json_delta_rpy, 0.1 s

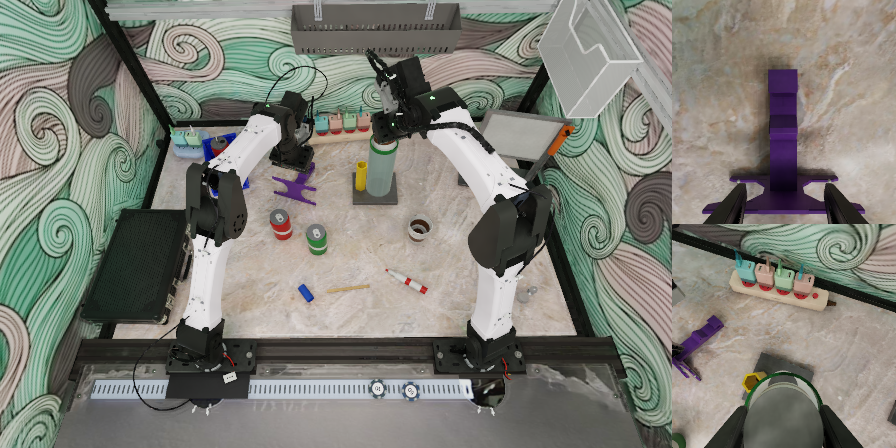R 477 -102 249, 60 22 -77, 36 -93 1, 48. L 486 126 92, 23 -9 -97, -35 -94 0, 52. Camera -157 2 876, 51 2 -86, 0 -100 -2

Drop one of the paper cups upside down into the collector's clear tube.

{"right": {"position": {"x": 0.9, "y": -0.2, "z": -0.5}, "rotation": {"roll": 0.1, "pitch": -0.3, "yaw": -0.1}, "grip": 0.47}, "left": {"grip": 0.54}}
